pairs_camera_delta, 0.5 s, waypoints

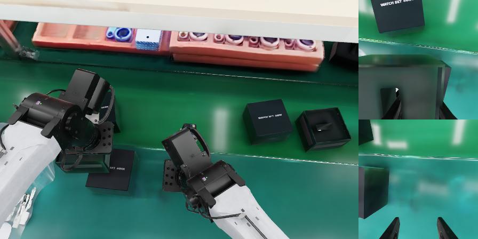R -2 134 671, -24 12 96, 97 11 23, 51. L -193 57 647, -4 24 97, 100 -1 4, 40. Camera 769, 0 -46 -89

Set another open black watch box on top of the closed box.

R: position x=+0 y=+0 z=+0 rotation rx=+0.0 ry=+0.1 rz=+0.0 grip=+1 | L: position x=+29 y=+25 z=-13 rotation rx=+1.0 ry=+4.3 rz=+4.3 grip=-6
